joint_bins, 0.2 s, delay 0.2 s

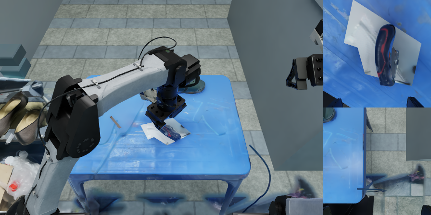R joints -12 77 98 -85 -5 -12, 272 -354 310, 45 0 -90, 1 -100 1, 92. L joints -48 130 119 -80 0 -94, 297 -14 101, -1 1 -100, 72 -69 -1, 66. Camera -85 -1 692, 59 0 -81, 0 -100 0

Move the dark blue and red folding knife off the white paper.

128 128 128 128 128 128 255 130 139 128 136 129 123 180
